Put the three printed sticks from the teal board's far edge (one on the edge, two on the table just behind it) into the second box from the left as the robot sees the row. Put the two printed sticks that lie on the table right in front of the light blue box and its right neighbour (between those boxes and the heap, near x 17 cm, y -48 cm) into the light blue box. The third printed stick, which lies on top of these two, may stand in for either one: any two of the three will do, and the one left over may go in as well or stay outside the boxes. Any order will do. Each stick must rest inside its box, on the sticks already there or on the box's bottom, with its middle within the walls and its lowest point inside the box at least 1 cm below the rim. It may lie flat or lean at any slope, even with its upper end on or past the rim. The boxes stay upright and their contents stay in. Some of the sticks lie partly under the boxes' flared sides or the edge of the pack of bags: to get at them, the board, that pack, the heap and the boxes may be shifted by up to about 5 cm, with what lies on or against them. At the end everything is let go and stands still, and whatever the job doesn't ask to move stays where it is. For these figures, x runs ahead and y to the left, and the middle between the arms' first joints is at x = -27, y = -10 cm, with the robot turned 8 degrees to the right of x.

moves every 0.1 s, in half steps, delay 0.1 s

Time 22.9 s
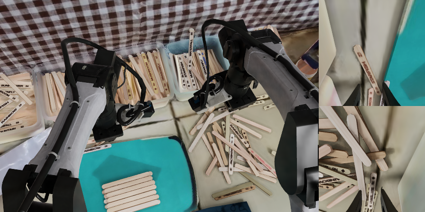C564 R550684339501600498462502592026 L473684320499600497530497405030

L500490506
L500490506
L501492504
L499492504
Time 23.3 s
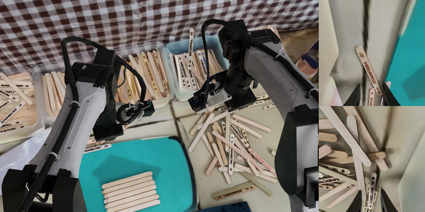C564 R550684339501600498462502592026 L473684321499600498530498405030

L499492502
L500494500
L500494500
L500494500
L500494500
L500494500
L500494500
L500494500
hold
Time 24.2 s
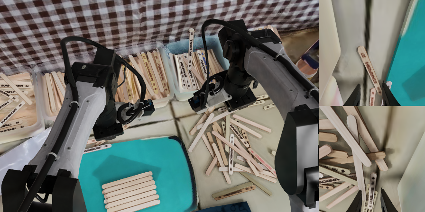C564 R550684339501600498462502592026 L473683321500600498530499405030

hold
hold
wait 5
R496500499501504502491 L499510498498498501500
R490500499505508504491 L501520498498494501500
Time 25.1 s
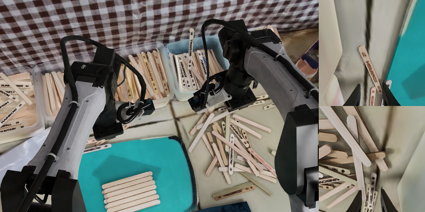C564 R550684339501600498462502593022 L473683321500600499530499405030

R488500499505508504491 L501528498498492499500
R491502489502508501495 L502536494498490501500
R497506482500506500500 L499542489496488501500
R499508483502504501500 L499540489496488501500
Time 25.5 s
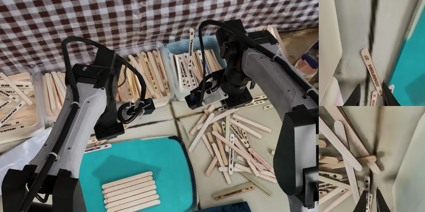C564 R547685341499600502465498594013 L474686322500600500533501406030

R503508482 L501530490496492501500
R503504482 L501522490494494500500
R502496486502502501511 L500516492496496501500
R502492486502500501511 L500516492
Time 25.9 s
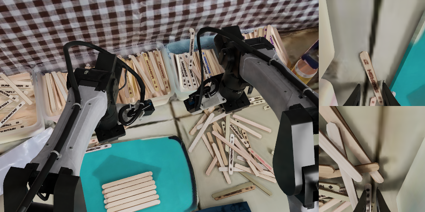C564 R547689341499600503466497594018 L474688322500600500536501407030

R503494484500500500506 L500516492
R503494484 L500516492
R505498485 L500514494
R503502484 L500514494
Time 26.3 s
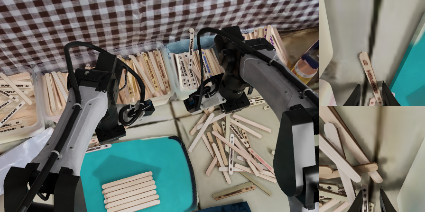C564 R547689341499600503466496594024 L474688321500600500537500407030

R503508484 L499512496
R503514484 L499510496
R503514484 L499508498
R503514482 L499508498
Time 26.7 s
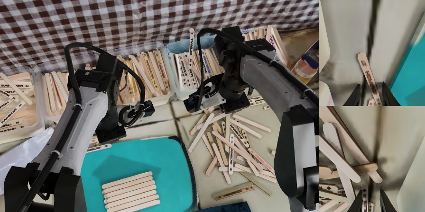C564 R547689341499600504466495594024 L474689321500600500537500407030

R503514482 L501508498
R503514482 L501508498
R503514482 L499508498
R503514482 L499506498
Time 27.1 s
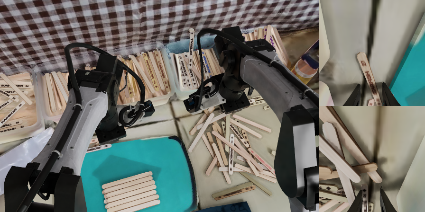C564 R547689341499600505466495594024 L474689321500600500537500407030

R503514482 L501506498
R505514485 L501506498
R503514484494500500500 L501506498
R503514484494500500500 L501506498
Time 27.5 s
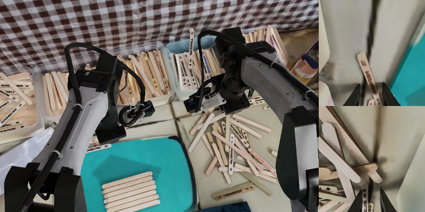C564 R547689341498600507466493594024 L474689321500600500537500407030

R503512488 L499506498
R503512488494500500500 L501506498
R501512488494500500500 L501506498
R503512488494500500500 L501506498
R503512488494500500500 L501506498
R503512488494500500500 L499506498
R503512488494500500500 L501506498
R501512488494500500500 L501506498
R503512488494500500500 L499506498
R503512488494500500500 L501506498
R502502492494500500500 L501508498498500501495
R502492494494500500500 L498508499498500501495
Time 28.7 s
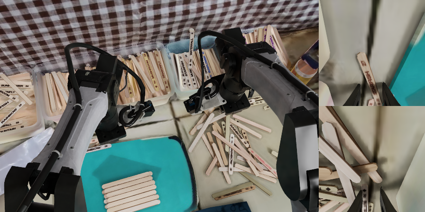C564 R547689341498600507466493594024 L474689321500600499537500407029

R501488496 L498508499498500499494
R501484504 L498508501500500500494
R500484513 L498508501500500500494
R499482516 L498508501500500500494
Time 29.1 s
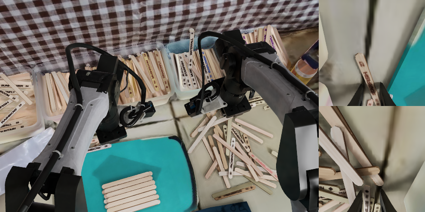C564 R548689338499600502466498594024 L474689320500600499537499407020

R500482515 L496494501498500499494
R501482511 L496478501498500501494
R501484511 L495456503503500503494
R501486511 L496436505508502502495
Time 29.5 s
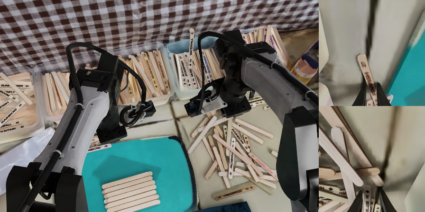C564 R548689337499600501466499594024 L474689320499600498537498407012

R501490511 L495412509517506505495
R501492511 L496396513525508505495
R500494513 L497386518529508507495
R501496511 L496380520534510506495
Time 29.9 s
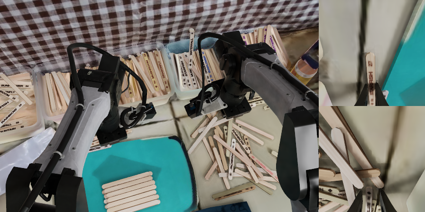C564 R548689337499600501466499594024 L474685319497600499535500406010

R501498511 L494386519534510506495
R501500511 L494398513527510506507
R501502511 L495406511525508505500
R501502511 L495412511524508503500
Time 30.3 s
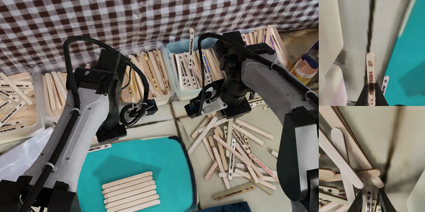C564 R548689337499600501466498594024 L474679321494599508532510406010

R501504511 L495412509524508503500
R501506511 L495410509524508503500
R501506511 L495410509524508503500
R501506511 L495414509522506502500
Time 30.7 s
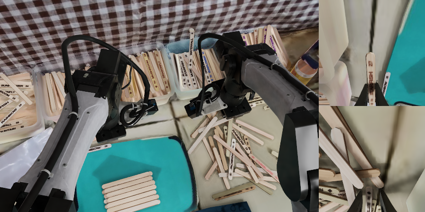C564 R548689337499600502466498594024 L474676321493599513530514406010

R501506511 L495420509518506501500
R501506511 L495426509516504501500
R501508511 L497428510516504501500
R501506511 L497428510516504501500
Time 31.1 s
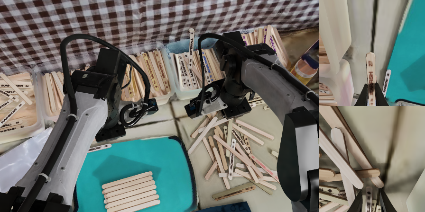C564 R548689337499600502466498594024 L474675321493599514529516406010

R501506511 L498428508516504501500
R501508511 L498428508516504501500
R501508511 L498434508515504500500
R501508511 L498450506511502499500
R501506511 L499474504506500500500
